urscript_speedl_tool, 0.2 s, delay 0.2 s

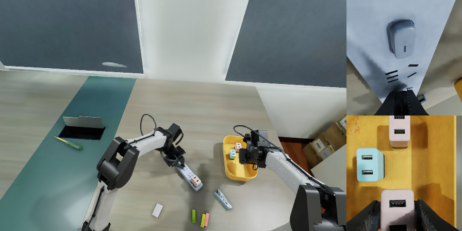R 380 750 429, 6 89 44, 99 -1 -12, 27. L 70 796 401, 52 82 -22, 76 -33 56, 0. Camera 838, 2 73 69, 100 -3 0

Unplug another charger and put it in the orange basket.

speedl(in_tool([-0.032, 0.002, 0.051, -0.02, -0.01, -0.01]), a=5) # right
rq_move(255) # right
speedl(in_tool([0.000, 0.000, 0.000, -0.01, 0.01, 0.01]), a=5) # left
rq_move(255) # left
